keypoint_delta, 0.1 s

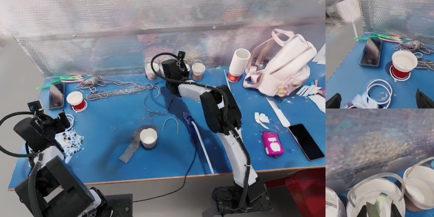R 90 745 718, 32 39 86, 94 -4 -33, 26. L -453 674 405, -31 37 88, 94 -1 33, 88. Camera 828, -1 84 54, 100 1 0

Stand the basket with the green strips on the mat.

R489465471502497501494499504 L500500500496500499505499502
